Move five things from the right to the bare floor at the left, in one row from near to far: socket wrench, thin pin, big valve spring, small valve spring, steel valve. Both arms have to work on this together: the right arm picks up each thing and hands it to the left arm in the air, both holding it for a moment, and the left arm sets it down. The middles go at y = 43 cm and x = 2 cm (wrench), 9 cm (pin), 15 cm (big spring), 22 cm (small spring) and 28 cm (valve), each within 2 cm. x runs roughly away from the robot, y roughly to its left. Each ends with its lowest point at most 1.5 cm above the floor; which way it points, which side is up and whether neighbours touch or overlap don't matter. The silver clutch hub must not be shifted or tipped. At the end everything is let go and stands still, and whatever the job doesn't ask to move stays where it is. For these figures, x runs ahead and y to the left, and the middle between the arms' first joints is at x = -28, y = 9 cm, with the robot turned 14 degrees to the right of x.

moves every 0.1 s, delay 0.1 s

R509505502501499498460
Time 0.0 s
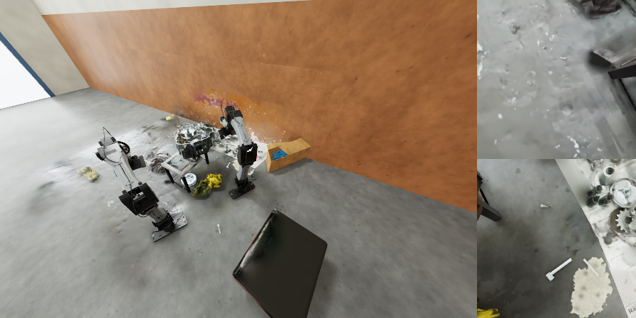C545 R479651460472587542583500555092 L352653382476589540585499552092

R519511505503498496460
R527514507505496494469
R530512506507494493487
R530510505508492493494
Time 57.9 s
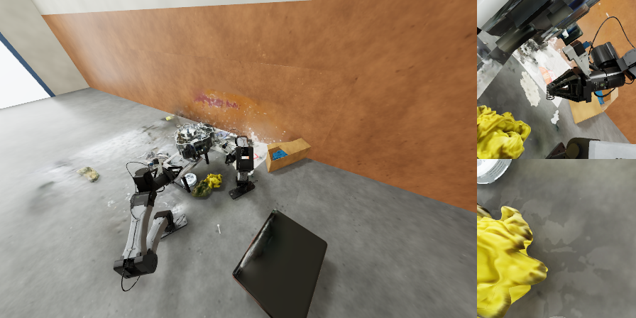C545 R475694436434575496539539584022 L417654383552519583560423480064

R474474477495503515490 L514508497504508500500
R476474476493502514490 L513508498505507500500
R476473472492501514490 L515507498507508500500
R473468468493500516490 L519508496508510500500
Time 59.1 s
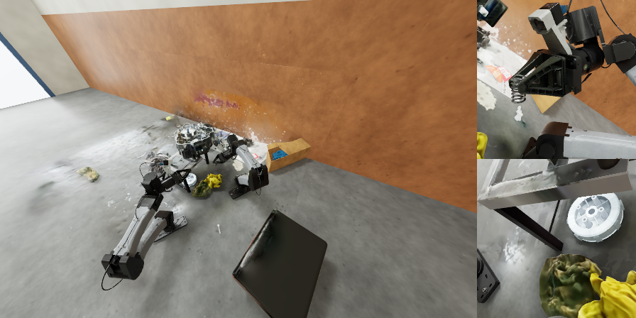C545 R458672415415551489520552583022 L430654382571500570550430449064

R490477470490496509490 L511513497506506500500
R490479471488496508490 L514513500502507501500
R487478471488494508490 L518513503500509502500
R487476468488493509490 L521513503500510502500
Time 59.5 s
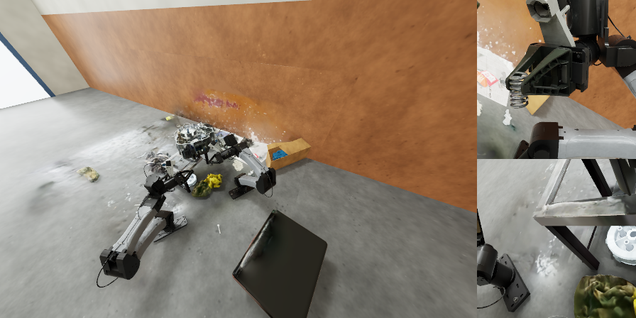C545 R453663406410540482507554584022 L434654381576494565546435440064

R493486477488497504490 L515512501501507502500
R493492482488498501490 L514510502499506502500
R491493484489497501490 L514508504497506503500
R491492484491496501490 L514506505497506503500
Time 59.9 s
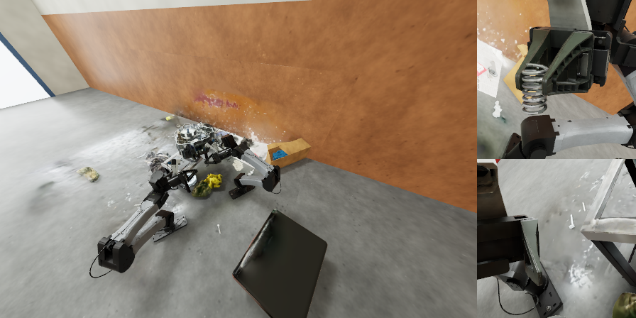C545 R448655397409529471493559580022 L440657384581497558541432439064

R492495486491497500490 L512496503500505502500
R494497491493498499490 L509491499503505501500
R494501493494498497490 L508491499503504501500
R493502494495497497490 L508492499503504501500
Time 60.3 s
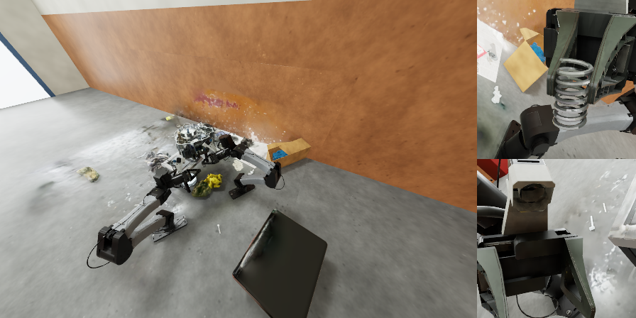C545 R445653393410526465488563576022 L443659386583502555540429442064

R493500493496496497490 L509491498504504501500
R494498493497496498490 L508492499504504501500
R494495492498496499490 L508491499504504501500
R495492492498496500490 L507491499504504501500
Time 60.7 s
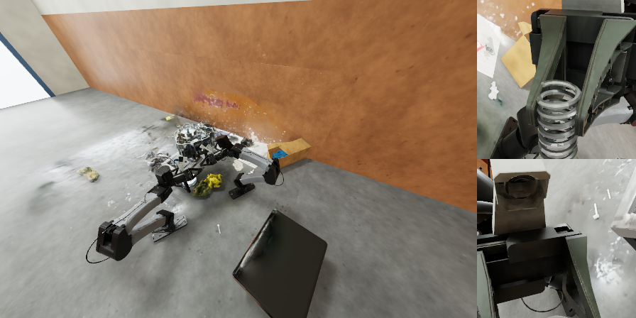C545 R443656392413530460490568573022 L445659388585505553539428443064

R497489494 L506490497505503501500
R499487496500499503490 L504492495505503500500
R501486496501499504490 L503491495506502500500
R501486497501499504490 L502492495505502500500
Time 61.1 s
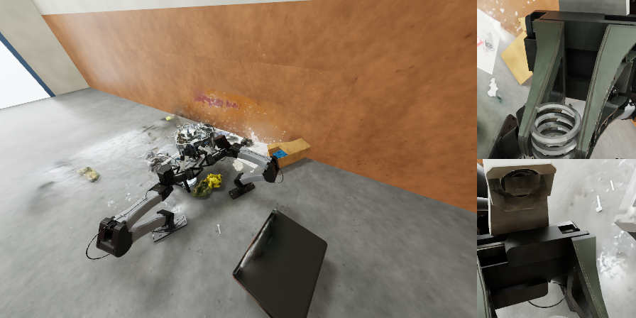C545 R441657391415531458490570571022 L446660389585506552539427444064

R501487497501499504490 L502492495505502500500
R501487497501499504490 L502492496505502500500
R501490497500499503490 L501493496505501500500
R501493497 L501495497503501500500
